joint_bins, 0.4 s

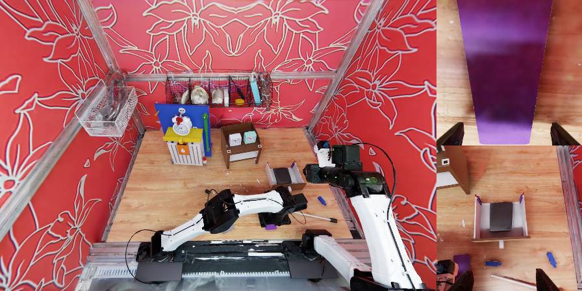R joints -1 51 67 -66 -2 -2, 228 -309 268, 64 0 -77, 0 -100 0, 59. L joints -77 145 128 -72 0 -82, 114 -173 18, 0 -1 -100, 10 -99 1, 81. Camera -153 63 862, 66 0 -75, -1 -100 -1

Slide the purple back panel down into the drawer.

128 128 128 128 128 128 162 128 131 127 128 127 125 223
